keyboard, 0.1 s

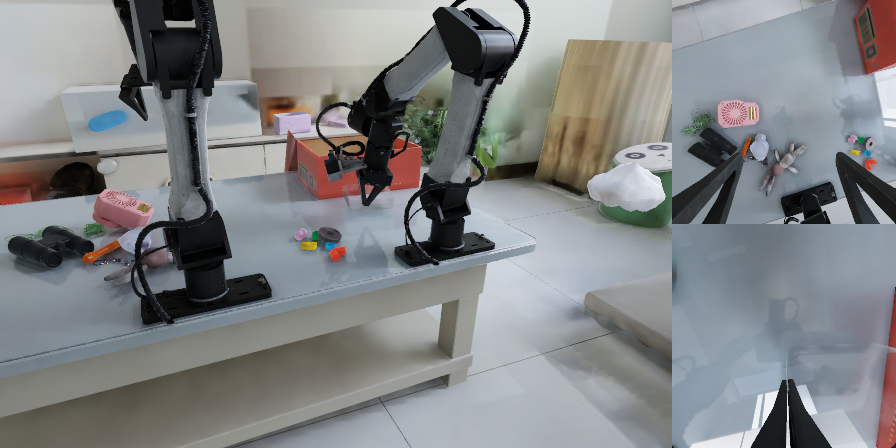R 71 357 974, -19 98 7, -14 -10 98, 2. L -326 139 882, 0 91 42, 99 -4 10, 94. Camera 396, 0 39 92, 100 0 0

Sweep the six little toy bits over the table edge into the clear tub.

R> a11 r3 s10 x2 L> d6 f6 w5 e3 l1
